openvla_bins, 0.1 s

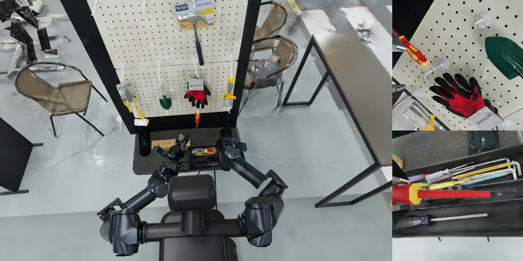R 125 127 1442, -21 30 93, -4 95 -32, 26. L -65 32 1275, 35 -84 41, 63 -11 -77, 43. Camera 1448, -3 -55 -84

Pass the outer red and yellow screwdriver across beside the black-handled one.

135 136 135 122 135 122 0 123 129 124 128 128 128 105
